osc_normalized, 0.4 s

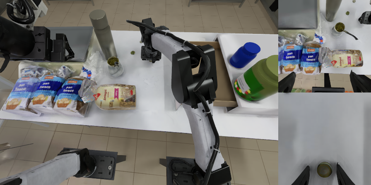R 543 -11 15, 40 0 -92, 1 -100 1, 44. L 277 257 313, 47 0 -88, 2 -100 1, 92. Camera 52 -1 566, 44 6 -90, 8 -100 -3

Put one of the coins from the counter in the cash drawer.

[0.003, -0.001, 0.005, -0.007, -0.008, -0.009, 0.29, 0.000, 0.000, 0.000, 0.000, 0.000, 0.000, -1.00]
